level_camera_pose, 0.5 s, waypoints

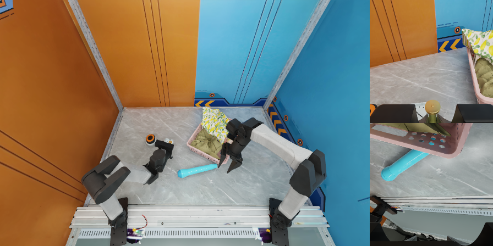R 182 692 295, -43 85 -31, 87 29 -39, 47. L -94 788 478, 26 17 95, 95 10 -28, 12. Camera 879, 0 77 64, 100 1 0
R546673324457585469587529461047 L476697369526517595595510472012

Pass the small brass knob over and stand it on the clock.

R555674322459586468589530466047 L471699383526512596596502473000
